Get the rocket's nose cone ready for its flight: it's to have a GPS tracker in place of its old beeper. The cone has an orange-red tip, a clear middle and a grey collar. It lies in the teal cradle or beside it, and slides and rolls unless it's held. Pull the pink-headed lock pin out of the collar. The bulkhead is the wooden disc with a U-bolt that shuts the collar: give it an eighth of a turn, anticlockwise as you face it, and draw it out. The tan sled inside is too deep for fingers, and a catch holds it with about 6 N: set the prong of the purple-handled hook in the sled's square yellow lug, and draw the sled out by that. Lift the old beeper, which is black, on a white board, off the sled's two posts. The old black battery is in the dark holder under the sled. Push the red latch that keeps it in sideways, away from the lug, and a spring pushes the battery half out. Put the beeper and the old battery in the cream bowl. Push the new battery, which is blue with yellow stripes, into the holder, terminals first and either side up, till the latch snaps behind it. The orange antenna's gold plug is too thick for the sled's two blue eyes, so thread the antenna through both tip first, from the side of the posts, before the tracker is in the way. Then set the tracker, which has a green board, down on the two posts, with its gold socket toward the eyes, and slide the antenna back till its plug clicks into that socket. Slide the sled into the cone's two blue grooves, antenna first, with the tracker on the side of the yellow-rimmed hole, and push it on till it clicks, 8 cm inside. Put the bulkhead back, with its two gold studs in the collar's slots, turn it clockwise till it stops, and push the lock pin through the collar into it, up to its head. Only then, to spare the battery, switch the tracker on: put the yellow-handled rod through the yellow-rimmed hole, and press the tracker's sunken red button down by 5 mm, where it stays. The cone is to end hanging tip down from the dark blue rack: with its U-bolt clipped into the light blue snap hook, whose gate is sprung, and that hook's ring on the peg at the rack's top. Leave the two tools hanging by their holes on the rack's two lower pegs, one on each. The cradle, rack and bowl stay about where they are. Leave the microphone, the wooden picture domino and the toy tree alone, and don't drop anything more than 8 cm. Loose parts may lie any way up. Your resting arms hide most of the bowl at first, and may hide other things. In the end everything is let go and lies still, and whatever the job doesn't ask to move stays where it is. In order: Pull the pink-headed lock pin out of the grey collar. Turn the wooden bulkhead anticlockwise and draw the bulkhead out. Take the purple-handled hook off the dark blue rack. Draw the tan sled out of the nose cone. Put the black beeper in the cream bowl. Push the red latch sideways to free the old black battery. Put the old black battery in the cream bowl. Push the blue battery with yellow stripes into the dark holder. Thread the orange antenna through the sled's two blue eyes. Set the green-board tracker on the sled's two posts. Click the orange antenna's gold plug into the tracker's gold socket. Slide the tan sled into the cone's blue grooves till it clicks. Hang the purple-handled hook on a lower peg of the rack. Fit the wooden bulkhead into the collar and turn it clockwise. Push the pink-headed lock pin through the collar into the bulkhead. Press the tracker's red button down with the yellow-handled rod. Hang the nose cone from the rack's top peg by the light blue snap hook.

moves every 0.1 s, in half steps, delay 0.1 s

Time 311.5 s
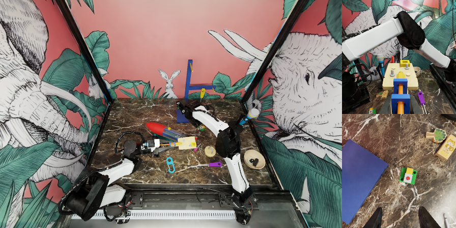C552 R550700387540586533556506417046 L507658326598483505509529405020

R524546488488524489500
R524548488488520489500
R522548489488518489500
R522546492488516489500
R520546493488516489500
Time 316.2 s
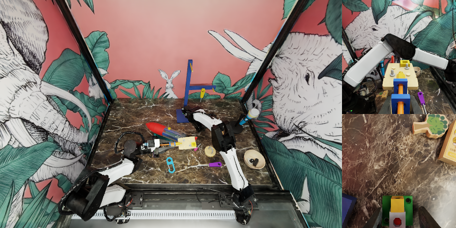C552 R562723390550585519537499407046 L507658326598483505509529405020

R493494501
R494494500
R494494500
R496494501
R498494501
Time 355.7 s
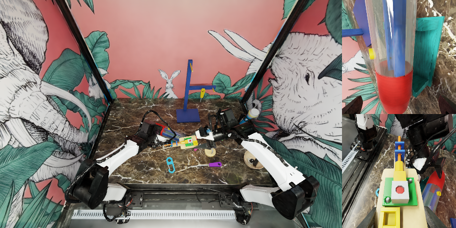C552 R530659329413549496484479597056 L485698363532573560469568434092

L513488510505504496500
L513488510505504496500
L512486508505504496500
L508488506
L505492503
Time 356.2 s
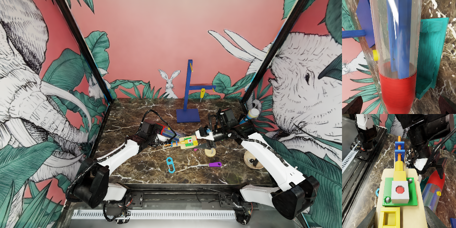C552 R530659329413549496484479597056 L486697364534571561469570436092

hold
hold
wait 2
L510516515497498500500
L520530530497496500500
L519528528
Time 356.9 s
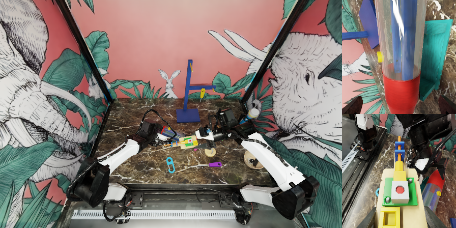C552 R530659329413549496484479597056 L488697365535571561468570436092

L516528528502494499500
L515518529503494497500
L513514531504492499500
L511516528503492500500
L507512523503492500500
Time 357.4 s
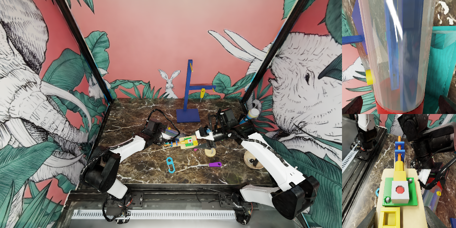C552 R530659329413549496484479597056 L492704370535573559468569435092

L504512523503494500500
L501512520502494499500
L500512518502494499500
L499512517502494499500
L498508513502494499500
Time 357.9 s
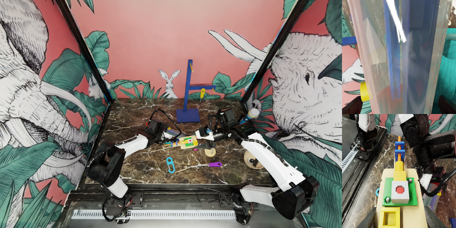C552 R530659329413549496484479597056 L494707373535572560468569435092

L496508511501496502500
L495508510
L495508510
L494508505
L494504505
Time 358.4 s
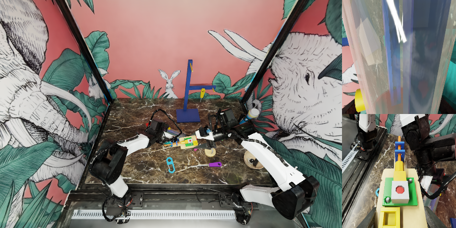C552 R530659329413549496484479597056 L495708374535572560468569435092

L493502504
L493502504
L493502504
L493504504
L493504504
L494502502
L496502501
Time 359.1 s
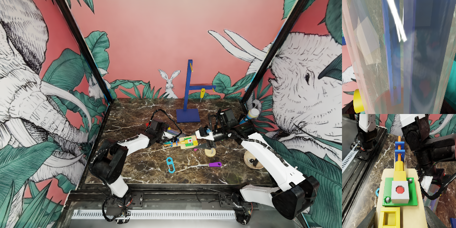C552 R530659329413549496484479597056 L495708375534572561468569435092

hold
hold
hold
L500500500500500500460
L502500499500500500460
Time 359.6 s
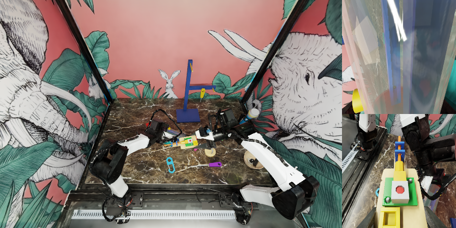C552 R530659329413549496484479597056 L494709375534572561468569435083

L502500499500500500460
L500500500500500500460
L500500500500500500460
L500500500500500500460
hold
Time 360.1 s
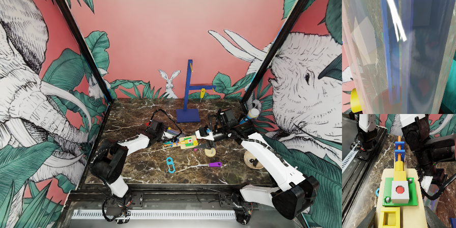C552 R530659329413549496484479597056 L494709375533572561468569435070

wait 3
L497470497
L496440495498500501490
R500500497 L496414493
R508492501497504500490 L496386493505500496490
R517484501496508498490 L499366498512500490490
R522478504496512498490 L498366501517500486490
R545482509496524498490 L497386497527500479490
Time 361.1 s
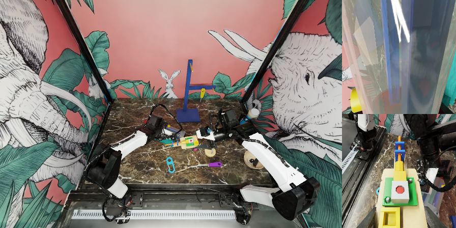C552 R532659329413549497486481597056 L493698374532574559467567434070

R566488515496534498490 L495406494536498471490
R554492511496528498490 L495432494532500475490
R553520512495528497490 L497442500536500471490
R551542519496528498490 L504438510545500466490
R551548522496528498490 L505434509547500465490
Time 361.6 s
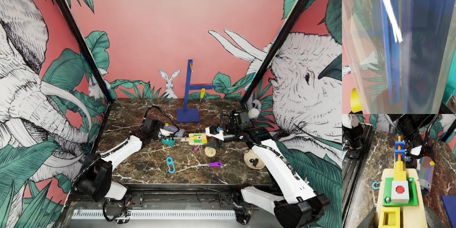C552 R543658331414550513505483598056 L490692371536565567473576441070

R555544527502530499490 L506426510551500464490
R552542527504528499490 L509414516554502461490
R556552525504530499490 L507414515555502460490
R555554527503530497490 L506418513555502460490
R546550526503526497490 L508418512555502463490
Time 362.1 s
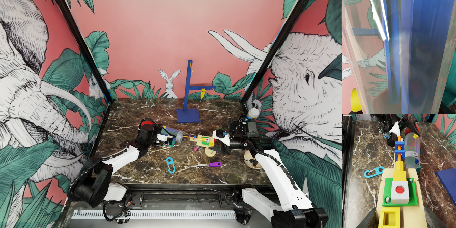C552 R555670333420552529526487596056 L489694369541549577484587453070

R541540526504522499490 L509418511552502466490
R534532524506518498490 L508422512546502468490
R523518520507512499490 L508426512539502474490
R501506520507506499490 L508428512533502477490
R487500522506502500490 L508428512528502481490
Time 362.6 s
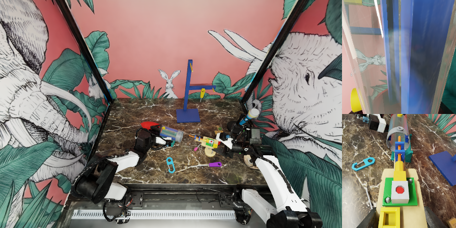C552 R562678335425554539538488592056 L489693369545533583493594467070

R480498523 L506432510525502483490
R479500521 L504440507522502486490
R481500521 L504444507521500487490
R483502520 L504446507521500487490
R484502522 L502446506519500489490
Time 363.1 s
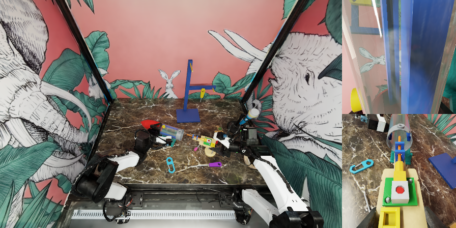C552 R559679337425553539538487591056 L489690370545527585496596471070

R486502520 L502448506519500489490
R490502519 L502448506519500489490
R494500518 L502450506519500489490
R497500515 L502450506519500489490
R498500513 L502450506518500490490
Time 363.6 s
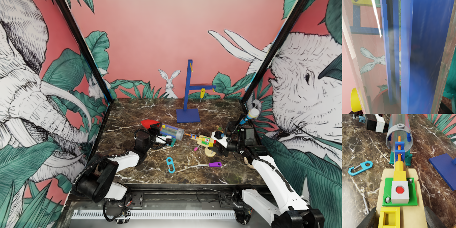C552 R557679338425553539539487591056 L489689370546526585496596472070

R498498513 L501452504518500490490
R498498513 L501456504515500490490
R498498510 L503460503513500491490
R498498507 L501468502510500494490
R498496504 L500476500507500496490
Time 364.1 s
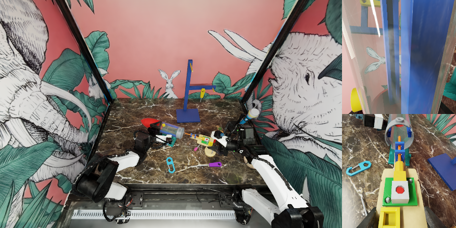C552 R557679339425553540539486591056 L489686371546521586499597477070

L500484500
L500492500
hold
hold
hold
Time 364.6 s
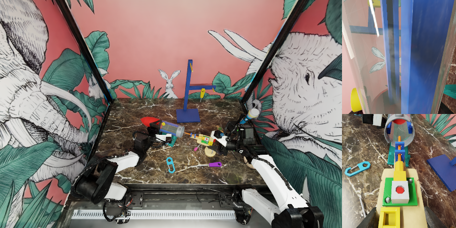C552 R557679339425553541539486591056 L489683371546517587501598480070

R489488509503500500490
R480476517506500500490
R471476522
R473474526507502502490
R475476527507504502490
R481482524504504502490
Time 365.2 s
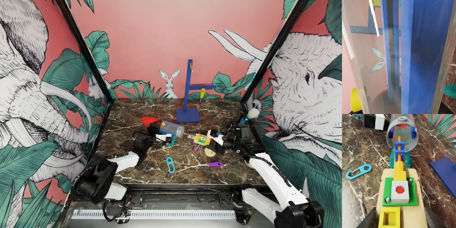C552 R552679341425553539537486592056 L489683371546517587501598480070

R486484520504504502490
R486486517506504500490
R486488515506504500490
R485490513
R490492513
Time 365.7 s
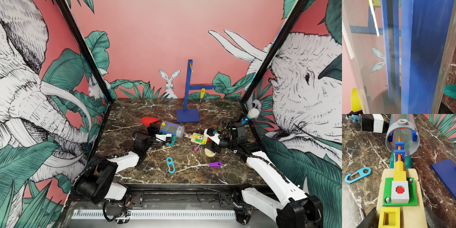C552 R548679342425554538538487592056 L489683371546517587501598480070

R495492512
R499494511
R499494508
R501494507
R501494507
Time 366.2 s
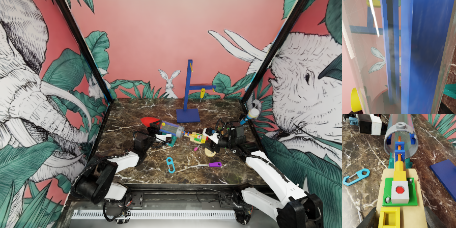C552 R547679343425553540539487591056 L489683371546518587501598479070

R501494504
R501496504
R500496503
hold
hold
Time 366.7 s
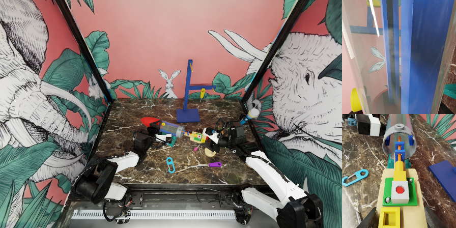C552 R547679343425553541539485591056 L489683371546518587501598479070

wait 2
R495498504501498502490
R492496507501496502490
R488498510
R485496510
R485492510
R485488510
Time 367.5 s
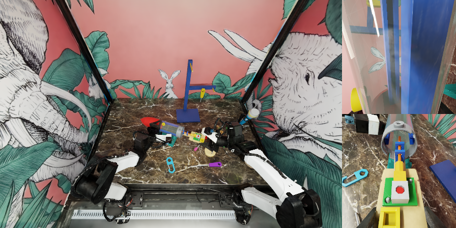C552 R546680345425553539538486591056 L489683371546518587501598479070

R484488512
R482490513
R486490512
R486490512
R486490512
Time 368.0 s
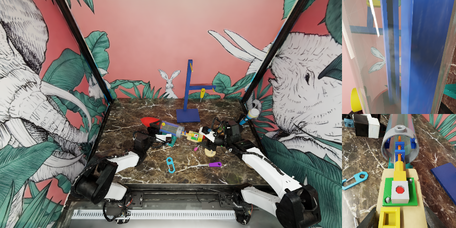C552 R543680346424553539537486592056 L489683371546518587501598479070

R482490513
R485490513
R485490513
R485488513
R483488514
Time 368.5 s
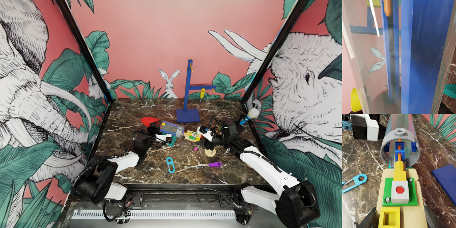C552 R540681347425553538537486592056 L489683371546518587501598479070

R481486511
R482486510
R485484507
R494486508
R497488508
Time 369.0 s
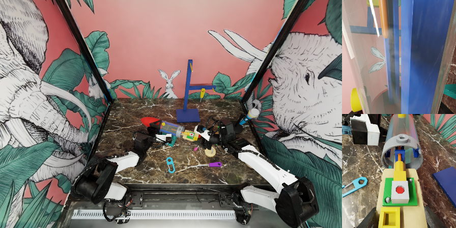C552 R537680347424553538537486592056 L489683371546518587501598479070

R498490507
R498490507
R498490507
R498490504
R498494504
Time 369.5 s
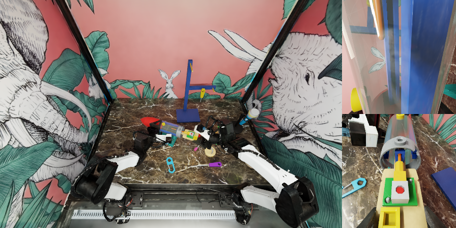C552 R537679348425553539538486592056 L489683371546518587501598479070

hold
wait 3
R499498498497500500490
R497498500
hold
R500504497
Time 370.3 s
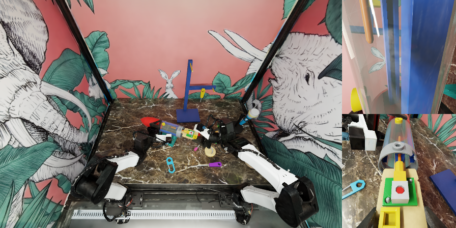C552 R537678349424552540538485591056 L489683371546518587501598479070

R502506496
R502504496
R502506496
R502506496
R502504496
R500504497
hold
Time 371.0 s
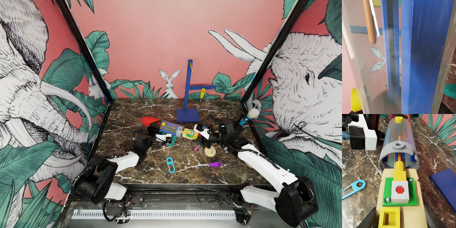C552 R537678349425552539538486592056 L489683371546518587501598479070

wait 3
R497496503
R492494507503500503490
R491494508
R489494509
R486492512
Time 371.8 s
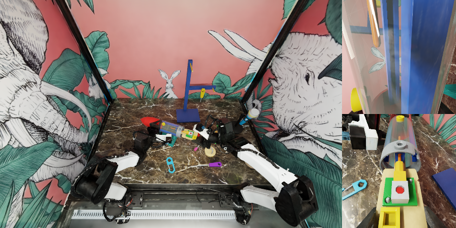C552 R536679348425553538538487592056 L489683371546518587501598479070

R485490513505500503490
R482488516507502505490
R483486517508502503490
R482488516505502503490
R483490514
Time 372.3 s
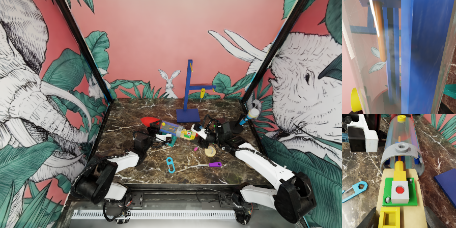C552 R533680349424554538537488592056 L489683371546518587501598479070

R488490513
R494490511
R496488511
R495488510
R497488508507500502490
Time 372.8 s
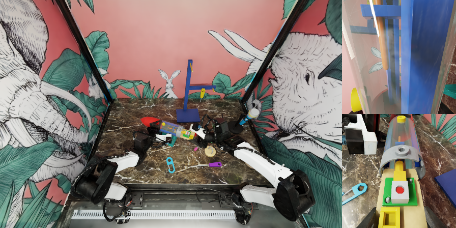C552 R532680349425554538538489592056 L489683371546518587501598479070

R497488508507500502490
R497490508
R498492507
R498496504
hold
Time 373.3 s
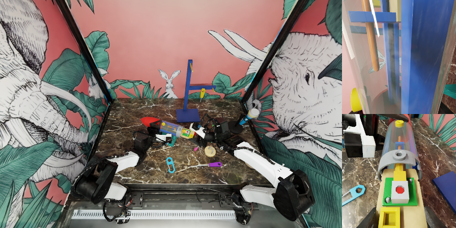C552 R532679350424552539538487591056 L489683371546518587501598479070

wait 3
R497500503
R492500507
R488500508
R487502506
R488502505
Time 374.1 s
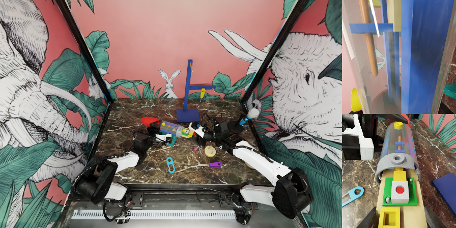C552 R530679352424552539538486592056 L489683371546518587501598479070

R487500506
R485498507
R484496509
R484496509
R484496509
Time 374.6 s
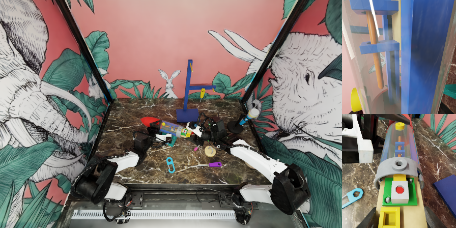C552 R527679353424553539537486592056 L489683371546518587501598479070

R488496508
R487496509
R487496509
R487496509
R487498506
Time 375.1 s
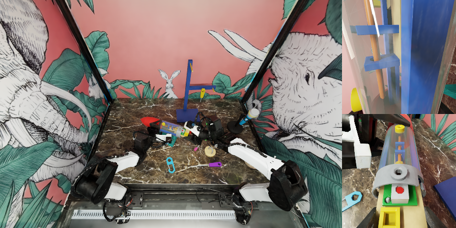C552 R525680354425553539537486592056 L489683371546518587501598480070

R485498505
R488498505
R493498504
R498498504
R500498503
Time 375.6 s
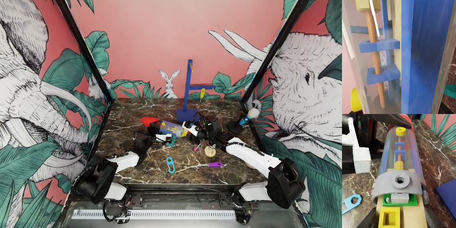C552 R523680354424553539537485592056 L489683371546518587501598480070

R498498501
hold
hold
hold
hold
hold
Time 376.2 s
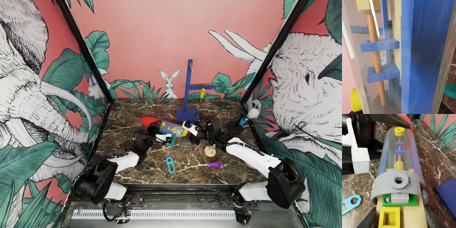C552 R523680355425553539538486591056 L489683371546518587501598480070

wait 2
R498498501498500501523
R498498501498500501523
R498498501498500501521
R503512495 L500496500
R506520489492498494500 L500490500
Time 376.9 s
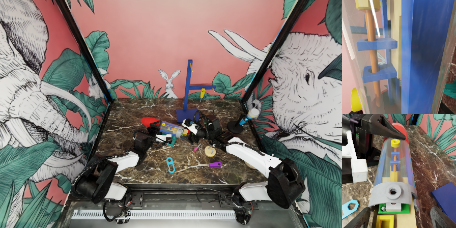C552 R522677356423549541539484591077 L489684371546520587499598478070

R506522489492498494500 L500490500
R506522489492498494500 L500490500
R505518490493498495500 L500490500
R505516493496498495500 L500490500
R503512495 L500490500
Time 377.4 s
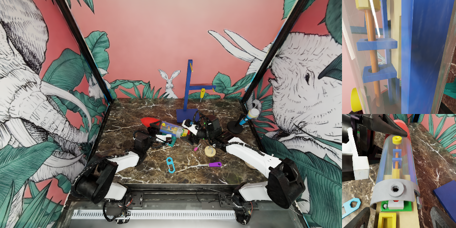C552 R522678355424551540538486591077 L489684371546520587499598478070

R503508497 L500490500
R502506499 L500490500
R500504500 L500492500
R500504500 L500490500
L500492500
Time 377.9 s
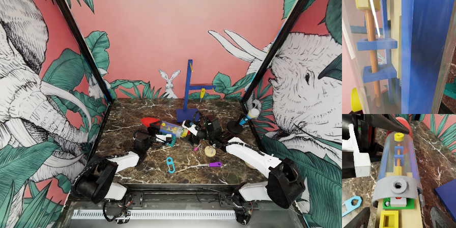C552 R522679355424552539538486592077 L489684371546520587500598478070

L500492500
L500492500
L500494500
L502496499
hold
hold
